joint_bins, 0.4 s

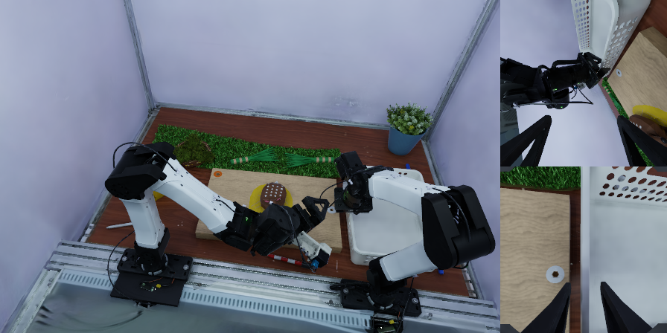R joints 27 71 38 -37 16 21, 247 -230 69, 43 -10 -90, 3 -99 13, 44. L joints -93 90 47 21 -50 93, 108 -107 192, 74 -63 -24, 6 41 -91, 93. Camera -440 -13 882, 70 9 -71, 15 -99 1

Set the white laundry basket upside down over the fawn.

127 128 128 129 128 127 119 128 128 128 128 128 128 255
